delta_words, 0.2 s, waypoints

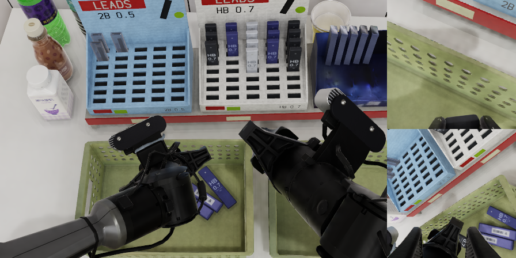R 37 572 263, -28 67 69, 68 65 -35, 24. L -128 775 330, -18 82 54, 91 -7 41, 19. Camera 879, -9 89 45, 99 10 0

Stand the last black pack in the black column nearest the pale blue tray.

R left 3 up 5 near 3 tipaway 1 tipleft 1 close 1 L right 8 up 18 away 5 tipaway 7 cw 7 tipleft 5 close 12
